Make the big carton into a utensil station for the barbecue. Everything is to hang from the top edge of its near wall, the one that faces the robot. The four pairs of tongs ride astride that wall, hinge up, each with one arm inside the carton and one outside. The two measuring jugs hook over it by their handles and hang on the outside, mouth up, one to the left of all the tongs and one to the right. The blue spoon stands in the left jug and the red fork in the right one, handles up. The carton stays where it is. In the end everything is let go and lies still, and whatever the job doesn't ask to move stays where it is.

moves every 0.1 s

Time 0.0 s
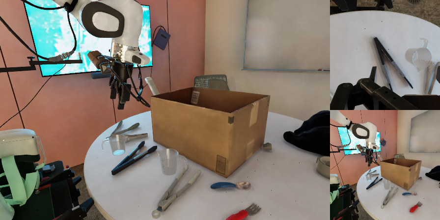C517 R450545411470595512449474582088e378436338

R502507513497499498500
R503514526495499496500
R505518534493499494500
R507520541491500492466
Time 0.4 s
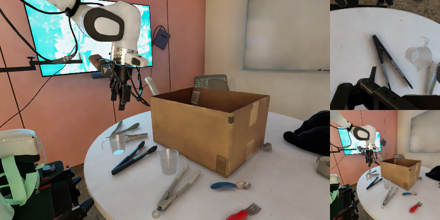C517 R450548417474596508448479582086e381437341

R508520545491501490466
R509520547490501489470
R509515538493502492480
R509514538493502492490
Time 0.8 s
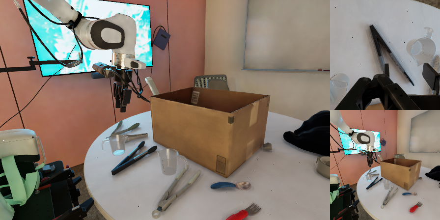C517 R449554428482598501446489583055e385438348

R510515540493503491500
R510516544493504489500
R507514538494503491500
R507515540495503492500
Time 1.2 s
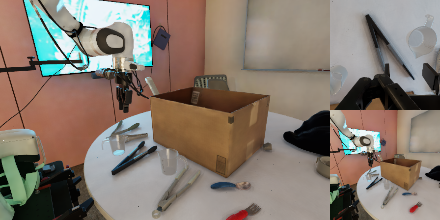C517 R450559439491599494447501585054e391440356

R509516542495504492500
R511518546494504491500
R510516539495504493500
R510518541496504494500
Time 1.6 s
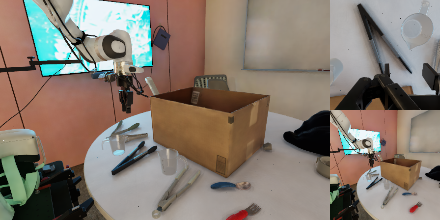C517 R451563448498599489450508586054e395444364

R512519542496504494500
R513520545495504493500
R511516537495503495500
R511518538495504496500
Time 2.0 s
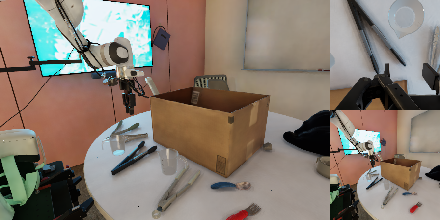C517 R452569460503599486453514587054e400450374

R514519539495504496500
R516521542495504495500
R514518534495503496500
R515520535495503497500
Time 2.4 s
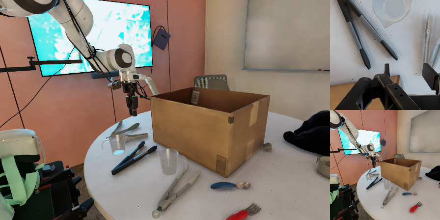C517 R454575470505598483455517588054e404458383

R517521537496504497500
R519523541496504497500
R517519534496503498500
R517522535497503499500
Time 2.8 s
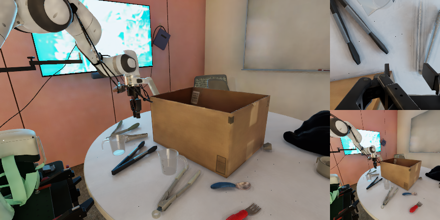C517 R457582480505598481457520588054e408468392

R518522534497504499500
R518522534497504500500
R517521532498503500500
R513515525498503500500
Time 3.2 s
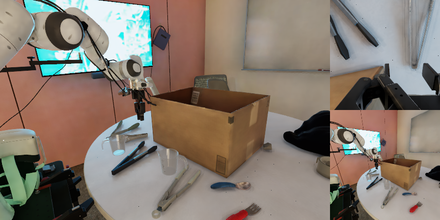C517 R460587487504598479459521589054e410479399

R510514520499503501500
R508512516499502503500
R507510514500502503500
R505510513500502504500
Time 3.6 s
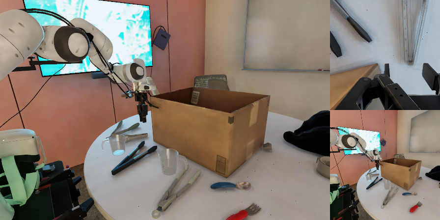C517 R463592491502598479460521589054e412488402

R504509511501501504500
R503508510501501505500
R503507509501501505500
R503506508501501505500
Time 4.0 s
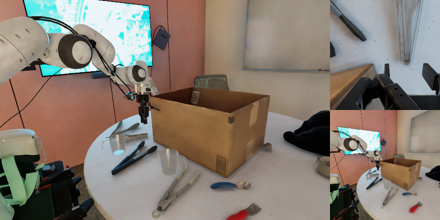C517 R463595494500598479461519590054e413493404

R503505507500501504500
R502503506500500504500
R501501505500500503500
R500500504
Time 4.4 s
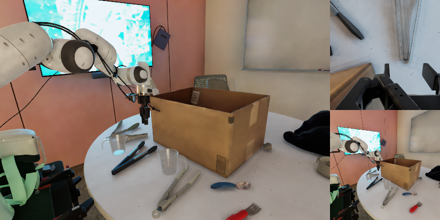C517 R464597495499598479461519590054e414497405

R499499503
R498498502
R497498502
R498498502
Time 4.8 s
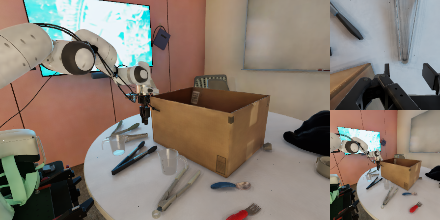C517 R464596495497598479461518590054e414498405

hold
hold
hold
hold
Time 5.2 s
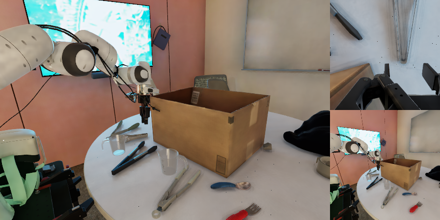C517 R464596495496598479461518590054e414499405

hold
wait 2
R500514498
R499527496
R500529496501500499500
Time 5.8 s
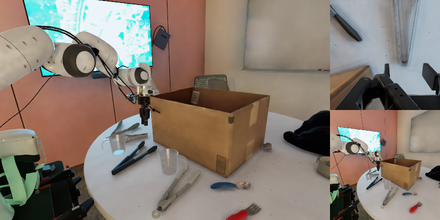C517 R464598495496598479461518590054e414500405

R501533498
R502530497
R503526497
R503522496
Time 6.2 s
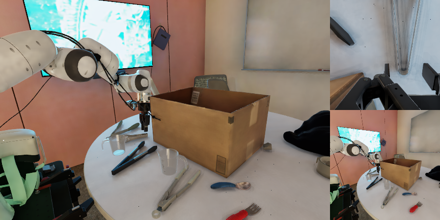C517 R463608494496598479460517590054e415504406

R504515497
R504512497
R504511498
R504511498
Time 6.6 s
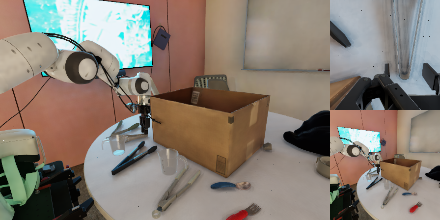C517 R463611494496598479460517590054e415505406

R504512498
R504512498
R504512498
R504510499
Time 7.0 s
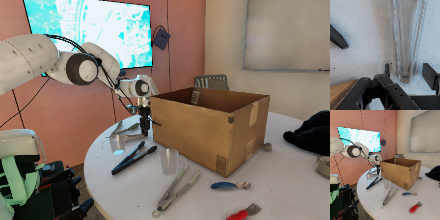C517 R463615494495598479460517590054e415507406

R504507499
R504504499
R504503500
R504503500
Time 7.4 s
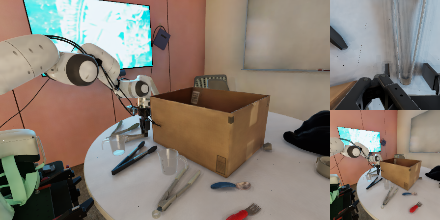C517 R463615494495598479460517590054e415507406

R504503500
R503503499
R502503498
R501503497
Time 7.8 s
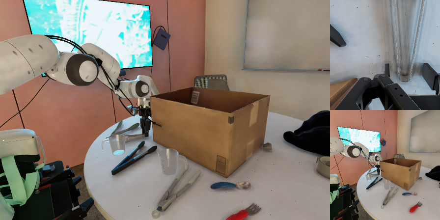C517 R464615494496598481460516590054e415507406

R500503496
R500503496
R500503496
R500503496
